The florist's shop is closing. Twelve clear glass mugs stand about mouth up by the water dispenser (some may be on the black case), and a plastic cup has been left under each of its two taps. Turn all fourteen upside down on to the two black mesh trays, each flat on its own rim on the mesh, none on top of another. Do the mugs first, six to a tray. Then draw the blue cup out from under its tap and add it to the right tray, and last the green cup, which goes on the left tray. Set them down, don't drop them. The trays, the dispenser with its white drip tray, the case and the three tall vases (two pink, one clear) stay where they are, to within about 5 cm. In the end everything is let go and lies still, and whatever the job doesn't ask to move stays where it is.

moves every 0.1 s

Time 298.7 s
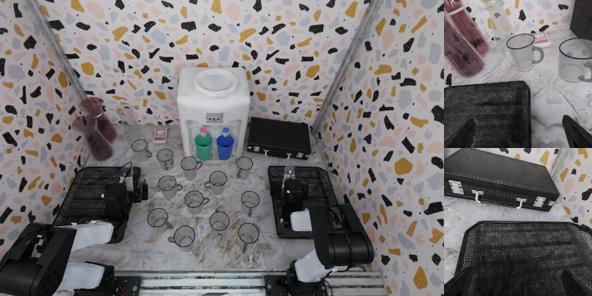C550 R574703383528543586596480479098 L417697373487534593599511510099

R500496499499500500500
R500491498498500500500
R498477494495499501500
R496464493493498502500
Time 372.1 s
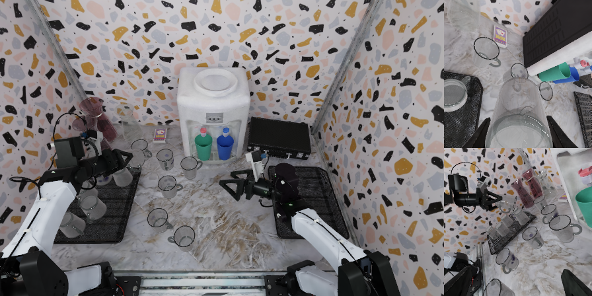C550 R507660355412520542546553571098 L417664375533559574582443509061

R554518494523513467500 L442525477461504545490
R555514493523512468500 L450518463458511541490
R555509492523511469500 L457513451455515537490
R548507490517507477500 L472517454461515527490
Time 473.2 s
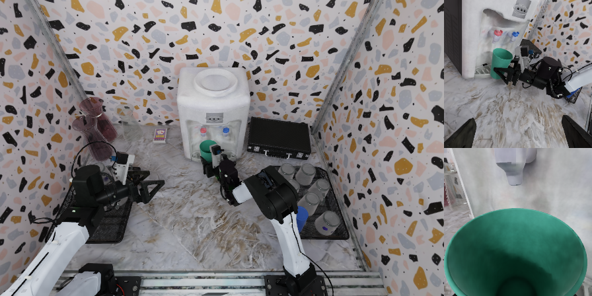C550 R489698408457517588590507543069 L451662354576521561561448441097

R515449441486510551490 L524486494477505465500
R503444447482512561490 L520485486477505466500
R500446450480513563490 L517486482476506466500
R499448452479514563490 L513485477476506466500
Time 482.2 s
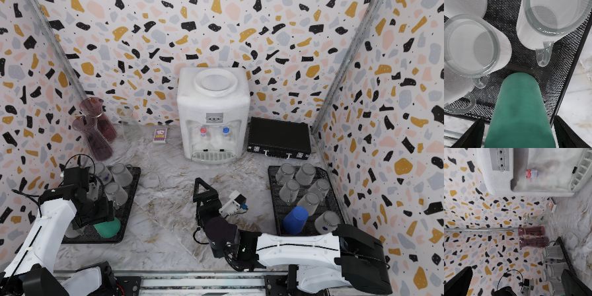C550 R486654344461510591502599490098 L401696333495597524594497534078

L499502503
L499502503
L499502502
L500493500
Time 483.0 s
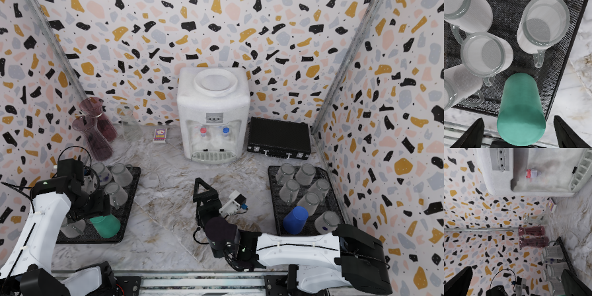C550 R486654344461510591502599490098 L400685335494596526594497533078

L502458497499500500500
L504480492497500499500
L504492492496500499500
L503496493497499499500
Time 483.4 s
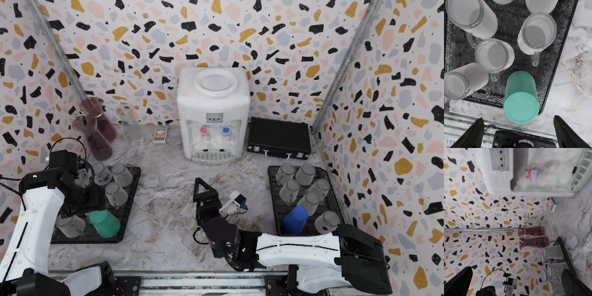C550 R486654344461510591502599490098 L400679334495597525594497533078

L502495496
L501495498
L501494499
L501495500
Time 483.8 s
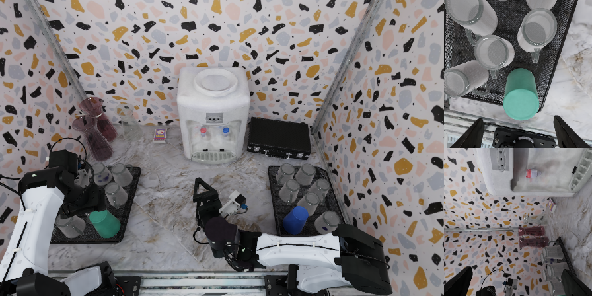C550 R486654344461510591502599490098 L401678334495597524594497533078

L501496500
hold
hold
hold
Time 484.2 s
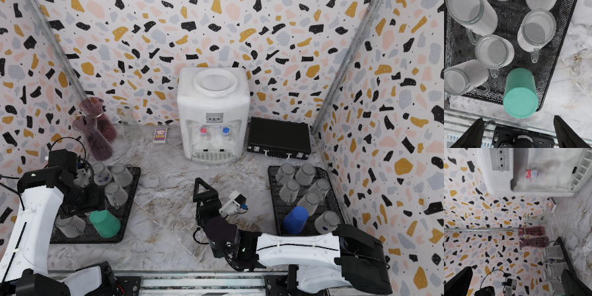C550 R486654344461510591502599490098 L401678334495597524594497533078

hold
hold
hold
hold
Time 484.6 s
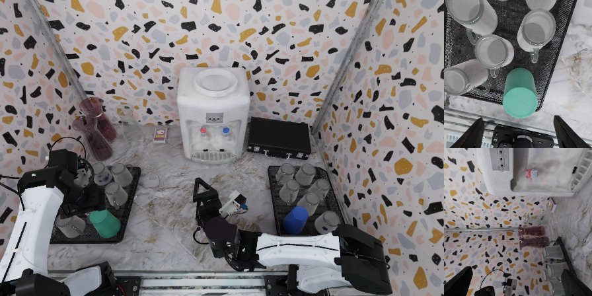C550 R486654344461510591502599490098 L401678334495597524594496534078

hold
hold
hold
hold
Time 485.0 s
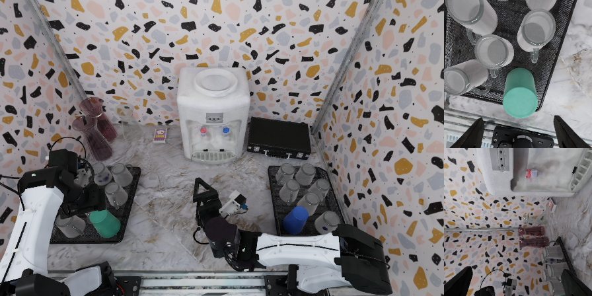C550 R486654344461510591502599490098 L401678334495597524594496534078

hold
hold
hold
hold
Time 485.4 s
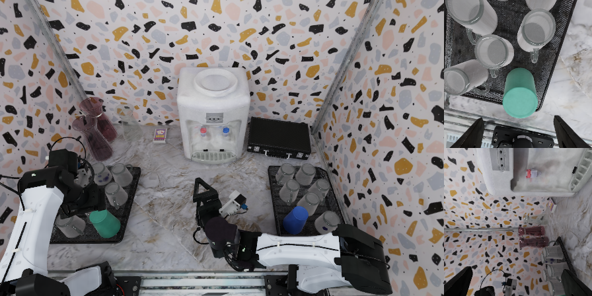C550 R486654344461510591502599490098 L401678334495597524594496534078

done
